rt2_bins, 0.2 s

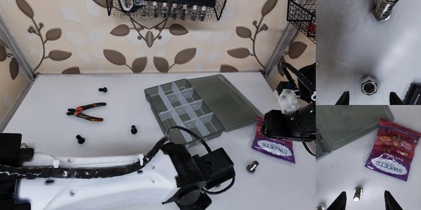R 296 -345 142, 40 -6 -91, -14 -99 0, 50. L 160 -99 41, 12 -17 -98, -83 -56 0, 51. Camera 10 -13 571, 68 -2 -74, -3 -100 0

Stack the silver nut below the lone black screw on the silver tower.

0 128 128 128 128 128 128 121 128 127 123 127 128 128 116
